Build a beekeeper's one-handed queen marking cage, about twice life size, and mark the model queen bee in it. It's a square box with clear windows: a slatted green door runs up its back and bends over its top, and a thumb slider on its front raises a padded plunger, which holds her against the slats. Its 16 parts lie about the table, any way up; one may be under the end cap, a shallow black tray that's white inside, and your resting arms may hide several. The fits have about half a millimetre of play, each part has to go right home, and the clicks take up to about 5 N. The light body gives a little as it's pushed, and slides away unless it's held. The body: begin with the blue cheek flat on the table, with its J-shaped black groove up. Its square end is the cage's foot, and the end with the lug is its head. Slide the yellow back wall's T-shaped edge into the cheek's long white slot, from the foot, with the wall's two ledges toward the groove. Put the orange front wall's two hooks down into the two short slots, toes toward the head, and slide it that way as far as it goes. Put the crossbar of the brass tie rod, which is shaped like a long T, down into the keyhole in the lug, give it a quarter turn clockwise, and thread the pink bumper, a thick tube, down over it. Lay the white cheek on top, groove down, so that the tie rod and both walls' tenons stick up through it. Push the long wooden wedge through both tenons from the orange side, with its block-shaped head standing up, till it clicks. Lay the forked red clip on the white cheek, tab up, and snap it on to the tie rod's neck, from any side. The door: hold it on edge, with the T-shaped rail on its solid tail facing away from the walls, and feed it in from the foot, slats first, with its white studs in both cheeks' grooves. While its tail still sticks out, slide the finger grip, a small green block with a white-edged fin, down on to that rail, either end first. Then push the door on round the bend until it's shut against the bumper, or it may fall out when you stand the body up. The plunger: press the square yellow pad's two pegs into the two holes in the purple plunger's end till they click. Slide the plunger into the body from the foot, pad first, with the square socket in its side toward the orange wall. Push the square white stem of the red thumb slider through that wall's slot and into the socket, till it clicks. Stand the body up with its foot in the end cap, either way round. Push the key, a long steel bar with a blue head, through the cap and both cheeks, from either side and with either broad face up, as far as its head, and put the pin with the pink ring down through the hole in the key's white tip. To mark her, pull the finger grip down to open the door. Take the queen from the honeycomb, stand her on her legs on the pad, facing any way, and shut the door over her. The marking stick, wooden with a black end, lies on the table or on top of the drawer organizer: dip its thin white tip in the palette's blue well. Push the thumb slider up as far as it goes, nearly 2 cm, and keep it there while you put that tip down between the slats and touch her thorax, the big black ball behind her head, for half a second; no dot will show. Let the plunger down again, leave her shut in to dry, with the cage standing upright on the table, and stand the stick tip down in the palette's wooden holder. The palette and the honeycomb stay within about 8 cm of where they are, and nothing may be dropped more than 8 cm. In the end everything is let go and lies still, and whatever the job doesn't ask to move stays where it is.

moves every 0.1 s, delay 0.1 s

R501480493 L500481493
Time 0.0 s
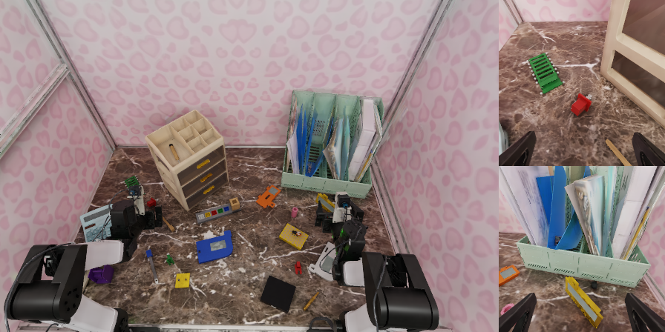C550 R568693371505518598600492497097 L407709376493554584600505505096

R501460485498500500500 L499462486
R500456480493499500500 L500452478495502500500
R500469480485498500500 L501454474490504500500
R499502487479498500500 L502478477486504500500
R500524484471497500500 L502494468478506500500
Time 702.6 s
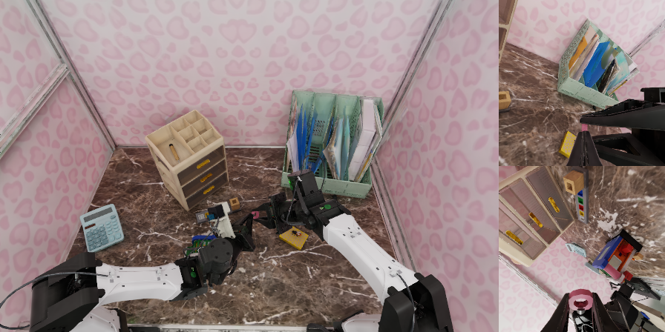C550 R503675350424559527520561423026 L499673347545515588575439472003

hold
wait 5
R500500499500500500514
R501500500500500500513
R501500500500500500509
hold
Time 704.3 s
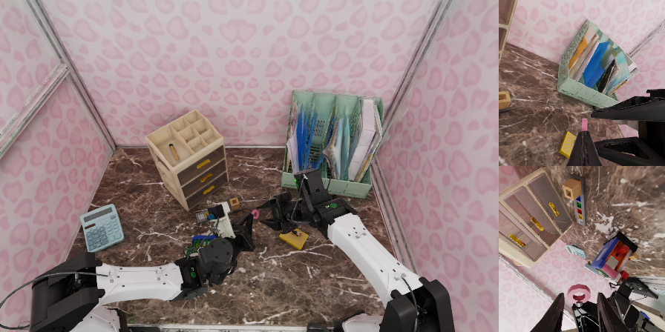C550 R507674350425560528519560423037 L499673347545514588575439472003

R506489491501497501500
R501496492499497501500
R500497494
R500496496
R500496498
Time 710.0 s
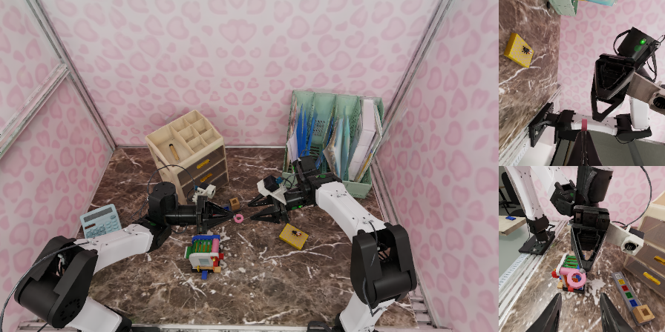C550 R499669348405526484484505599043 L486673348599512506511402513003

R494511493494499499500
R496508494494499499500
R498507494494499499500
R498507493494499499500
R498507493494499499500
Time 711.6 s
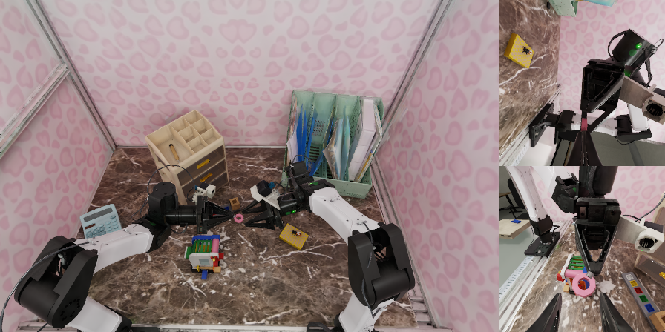C550 R495673345405526480483513598043 L486673349599512506511402513003

R492498502504502500500
R492498502505502500500
R492497502505502500500
R493495503505502500500
R496494504505502500500
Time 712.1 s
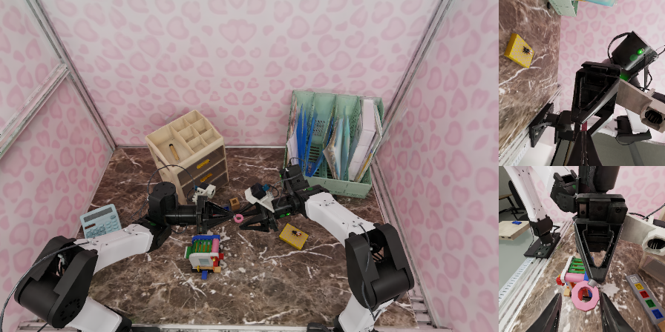C550 R491674344406525479482514597043 L486673348599512506511402513003

R499494504505502500500
R500494503505501500500
R501495503505501501500
R501495503505501500500
R501495502505501500500
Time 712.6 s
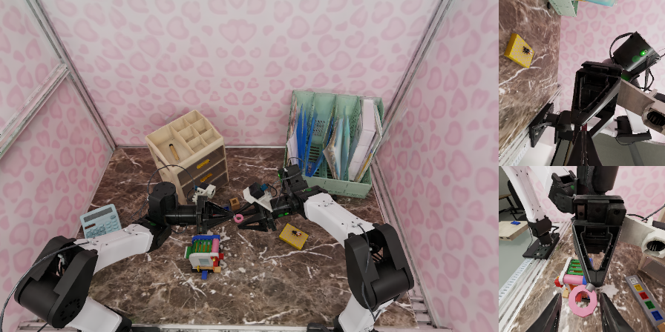C550 R490674345405525480483514598043 L486673348599512506511402513003

R501496502504501500500
R500498502
hold
hold
hold
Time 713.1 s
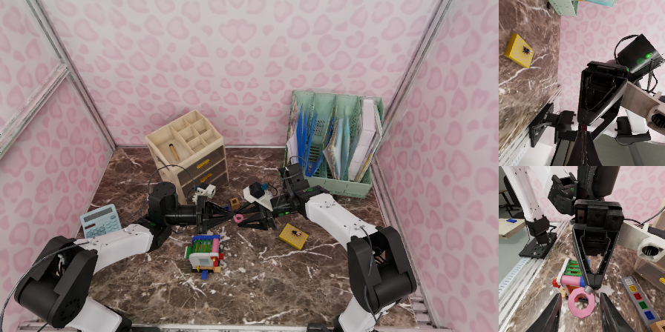C550 R490673345405526482484510598043 L486673348599512506511402513003

R500501500499500500468
R500501500499500500468
R501501500499500500484
R500501500499500500487
R500501500499500500487
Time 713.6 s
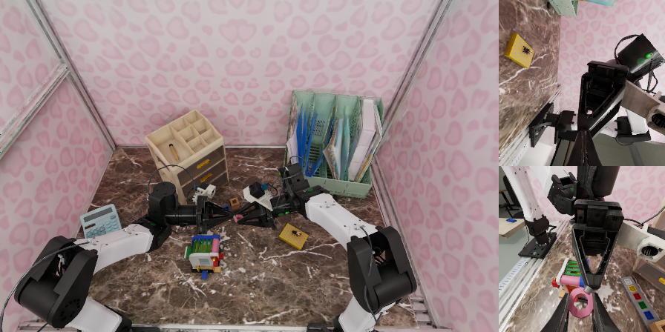C550 R490673345405526482484509598026 L486673348599512506511402513003

R500501499499500500487
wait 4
L500500500500500500514
L500499500500500500514
L500499500500500500511
hold
hold
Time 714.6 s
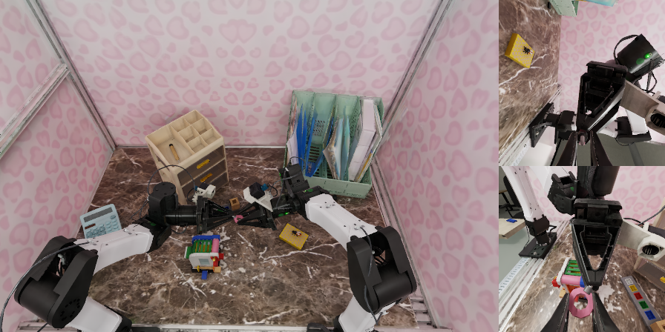C550 R490673345405526482484510598026 L486674348599512506511402513015

hold
L493499500
L487498499
L483497498
L487498497
L489500496
L491501495500503500500
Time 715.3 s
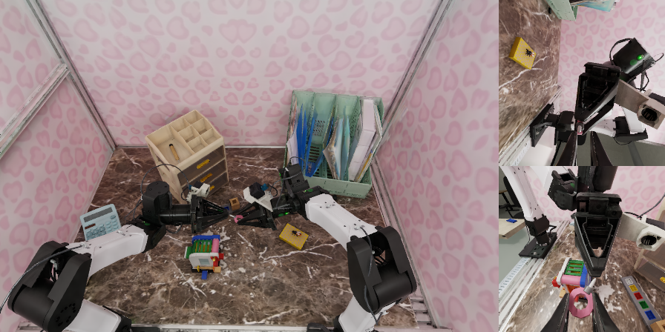C550 R490673345405526482484510598026 L482672349599512508511401513015

L489501496
L489500496
L489499495
L490500495
L493500495
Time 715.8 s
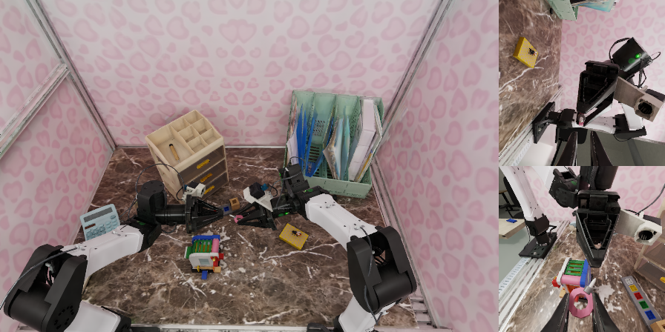C550 R490673345405526482484510598026 L478672349599513508511402513015

L496501496
L498501496
L498501497
L498500497
L498501497
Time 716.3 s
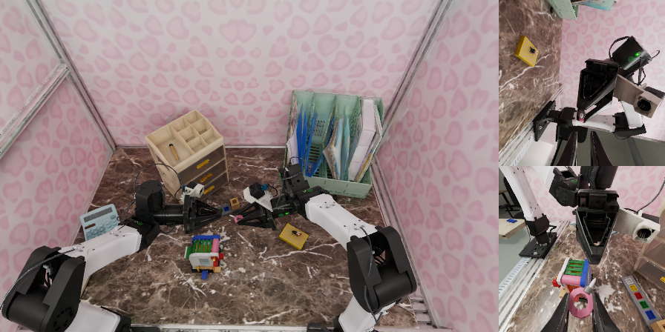C550 R490673345405526482484510598026 L477672348599513507512402513015

L498500498
L499500498
hold
hold
hold
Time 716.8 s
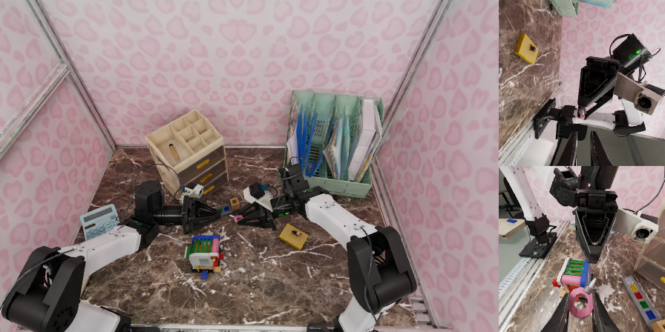C550 R490673345405526482484510598026 L477672348599512506511402513015

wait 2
R497488502495503497490 L492501498497494504500
R493477503488507494490 L484501495495488509500
R490467504484510491490 L478501494494483513500
R489463503481512490490 L476505495492480515500
R490466503479513488490 L475514496489478517500
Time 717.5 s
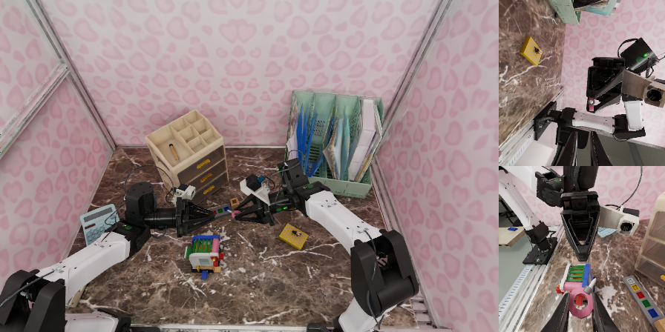C550 R488666346405528484489520597026 L472669345597518515516402514015

R491470504477514487490 L474520497486477518500
R491473504475514486490 L473522497486477518500
R491474503475515486490 L472523496486477518500
R491476503474515485490 L471526496487477519500
R491481504474515485490 L471529496488477519500
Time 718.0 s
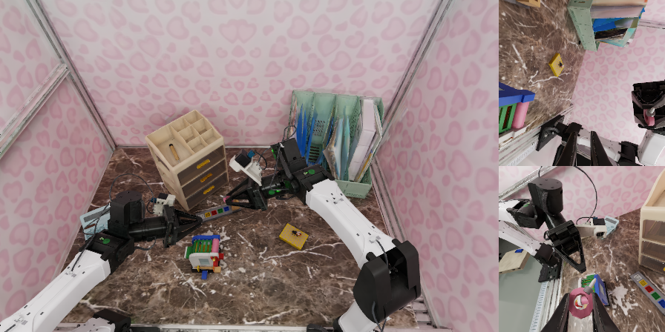C550 R484649347407535490506542590026 L463670341586537535528408529015

R491491506473514484490 L470535496488476518500
R491501507472514483490 L470542495488476518500
R491515506472513483490 L469549494487476517500
R492524505473512483490 L469550495488476517500
R495525504479509486490 L476537498491481513500
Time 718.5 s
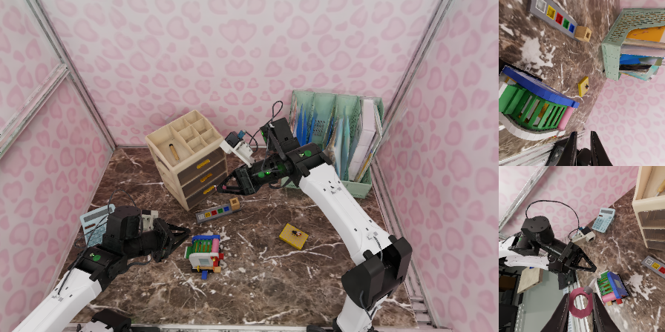C550 R480640349411545492525564573026 L454682338566557549536419546015

R494532506481508487490 L476534498493481513500
R493538506481507487490 L474534498493480513500
R493534505485505489490 L478530498494483511500
R492540506485505488490 L475532497494481512500
R491543506485505487490 L474534497494480513500
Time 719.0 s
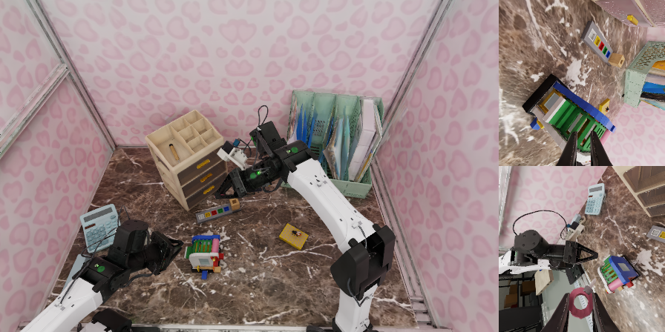C550 R479650349417554486540575553026 L446695335547570554538429559015

R492537506488504489490 L477529497495483511500
R490542504488504488490 L483518500497487508500
R489544503488503488490 L488507503499491505500
R488544502489503488490 L493503503499494503500
R487550501488502486490 L494503502499495503500
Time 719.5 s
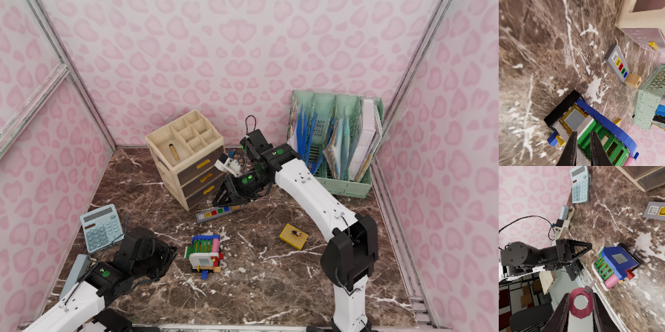C550 R475662350423561480551577538026 L442702334534575556536434566015

R487553501489501485490 L495503502499496502500
R486554500489501485490 L496503502499496502500
R486554499489501485490 L497503501499497502500
R486553498490501485490 L498502501
R486553499490500484490
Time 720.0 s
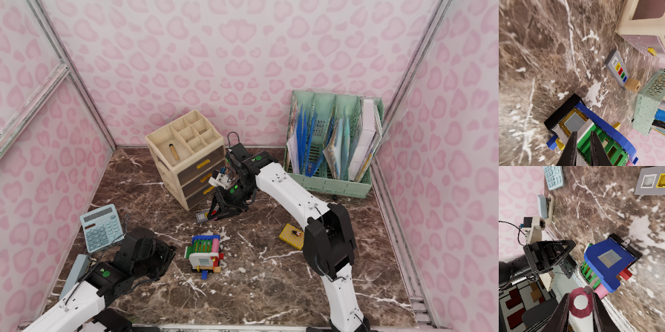C550 R470680349433568470563574525026 L441703334531576557535435567015

R491539500493500488490
R492540499493500488490
R493541497492501487490
R491543497492500487490
R492543495492500487490
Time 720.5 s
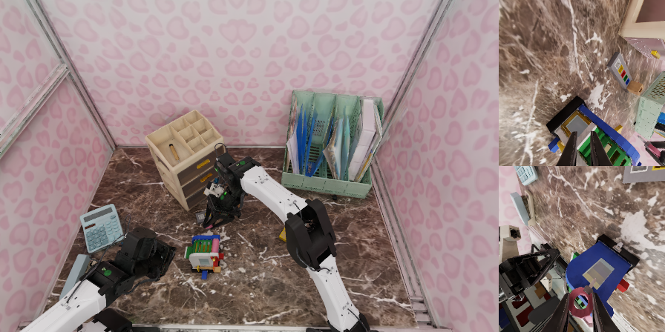C550 R465693349441572463571568518026 L440704334530577557535436568015

R496539495493500489490
R499532496495500491490
R499527498497500493490
R499525498497499494490
R499525498498499494490
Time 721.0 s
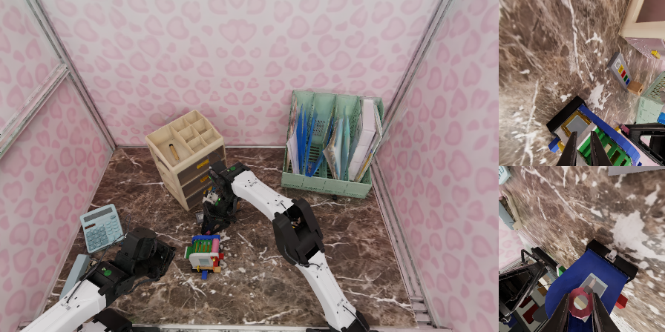C550 R463703349447573458577563513026 L440704334530577557535436568015

R499524497498499494490
R500524497498499494490
R499524497498499495490
R499523498498499495490
R500521498498499495490
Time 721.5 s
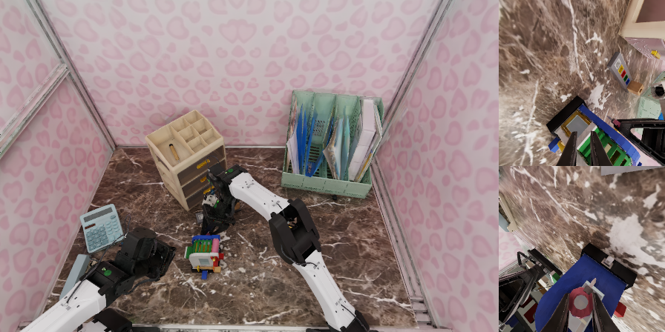C550 R462706348448574456578561512026 L440704334530577557535436568015

R500518498499499496490
R501515497499499496490
R501514497499499496490
R501514497499499496490
R501514497499499496490
